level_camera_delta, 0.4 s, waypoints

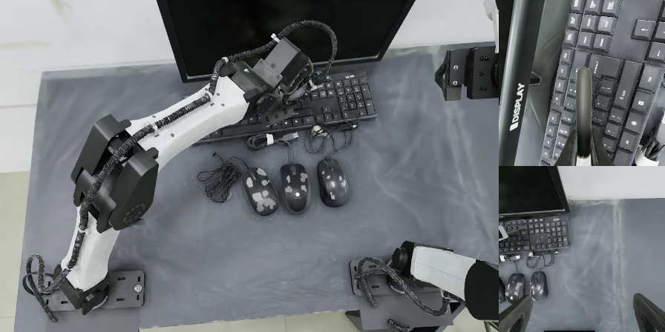R 338 512 313, -2 87 49, 100 -1 6, 94. L 59 752 397, 23 88 42, 38 31 -87, 13. Camera 821, 0 95 31, 100 0 0

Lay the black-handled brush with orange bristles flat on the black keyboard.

R500500500 L514521500499505498487
